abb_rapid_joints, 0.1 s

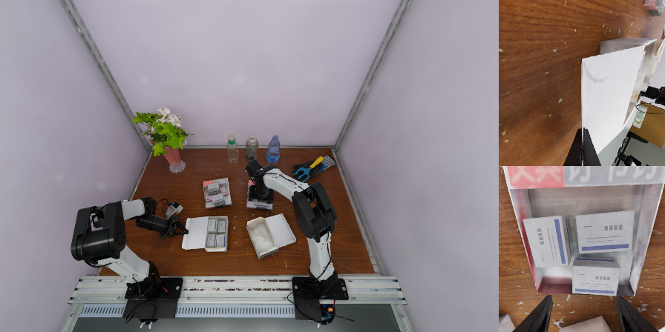R joints 33 116 87 -54 1 38, 352 -97 62, 12 4 -99, -12 -99 -5, 64. L joints 14 96 41 -52 48 21, 206 231 48, -1 -77 -64, 1 -64 77, 1. Camera -120 -47 889, 64 0 -77, 0 -100 0
T_ROB_R: MoveAbsJ [33.1,116.1,87.4,-54.1,0.9,38.1], vmax, fine, tool0;
T_ROB_R: g_MoveTo 64.2;
T_ROB_L: MoveAbsJ [13.9,95.7,40.5,-51.6,47.9,21.0], vmax, fine, tool0;
T_ROB_L: g_MoveTo 1.0;

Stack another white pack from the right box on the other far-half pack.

T_ROB_R: MoveAbsJ [32.4,115.9,86.3,-53.8,2.9,38.6], vmax, fine, tool0;
T_ROB_L: g_MoveTo 0.0;
